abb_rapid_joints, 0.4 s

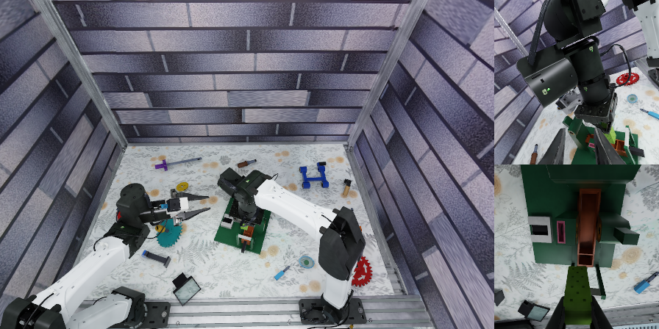R joints 48 104 92 -72 2 64, 247 -38 156, 9 6 -99, -28 -96 -9, 23. L joints -16 61 35 22 62 30, 236 81 294, 19 -98 -4, -88 -15 -45, 31. Camera -115 -36 903, 63 -1 -78, -2 -100 0
T_ROB_R: MoveAbsJ [48.3,104.0,92.4,-71.8,1.6,63.9], vmax, fine, tool0;
T_ROB_R: g_MoveTo 23.4;
T_ROB_L: MoveAbsJ [-16.4,60.8,34.9,22.0,61.9,30.3], vmax, fine, tool0;
T_ROB_L: g_MoveTo 30.7;

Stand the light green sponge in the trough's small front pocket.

T_ROB_R: MoveAbsJ [49.5,107.2,86.4,-68.2,2.5,66.3], vmax, fine, tool0;
T_ROB_R: g_MoveTo 0.0;
T_ROB_L: MoveAbsJ [-16.4,60.8,34.9,22.1,61.9,30.3], vmax, fine, tool0;
T_ROB_L: g_MoveTo 30.3;
